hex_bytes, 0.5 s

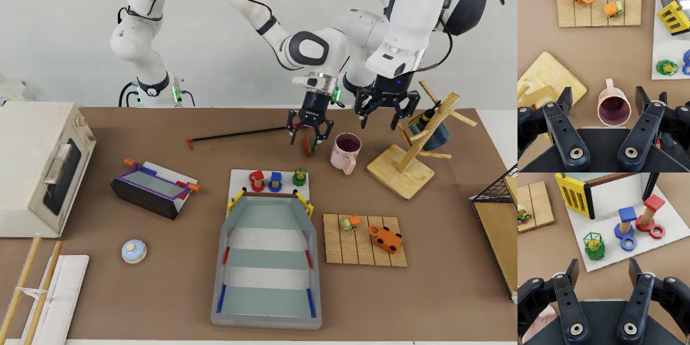R 147 784 656, -26 70 -67, -92 3 38, 65. L 311 615 582, -1 98 -18, -100 0 7, 73. Camera 886, 1 82 58, 100 -1 0

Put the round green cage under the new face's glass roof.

7F67C78C58A38DA75143A8008008008008008002C6
